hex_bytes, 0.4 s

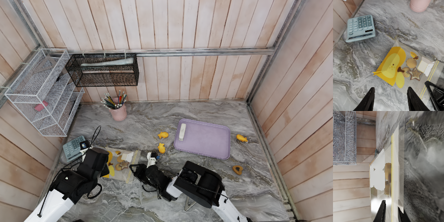R -187 862 349, -80 28 53, 29 96 -6, 15. L -307 713 305, -25 74 62, 92 0 38, 48. Camera 894, -1 77 64, 100 2 0

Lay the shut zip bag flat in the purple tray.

7FB7FE8027FC8007F3E357FD7FF8028008008007C6
